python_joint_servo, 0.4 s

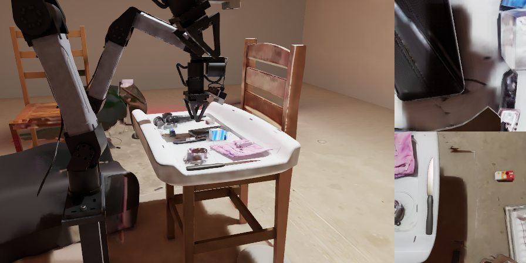R joints -12 76 100 -85 -5 -11, 272 -269 323, 48 0 -88, 0 -100 0, 92. L joints -12 115 91 -66 1 -15, 370 150 76, -1 -1 -100, 4 -100 1, 47. Camera 56 -914 345, 27 92 -28, 96 -29 -1
right.servo_j([-0.212, 1.324, 1.739, -1.481, -0.094, -0.185])
right.gripper.move(0.092)
left.servo_j([-0.213, 2.009, 1.590, -1.155, 0.021, -0.254])
left.gripper.move(0.047)

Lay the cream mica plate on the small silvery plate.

left.servo_j([-0.235, 1.989, 1.551, -1.138, 0.024, -0.557])
left.gripper.move(0.043)
